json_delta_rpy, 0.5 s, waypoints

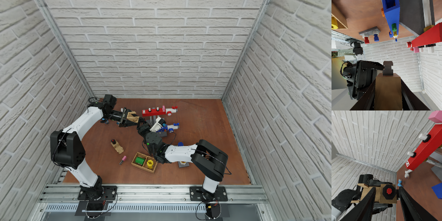R 318 63 246, 91 41 2, 15 -30 -94, 47. L 329 101 236, -3 -93 -37, 98 -9 16, 37. Camera -140 -73 889, 64 1 -77, 1 -100 0

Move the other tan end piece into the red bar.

{"right": {"position": {"x": 0.2, "y": 0.0, "z": 0.3}, "rotation": {"roll": 0.3, "pitch": 0.1, "yaw": -0.1}, "grip": 0.02}, "left": {"position": {"x": 0.4, "y": -0.4, "z": -0.3}, "grip": 0.00}}
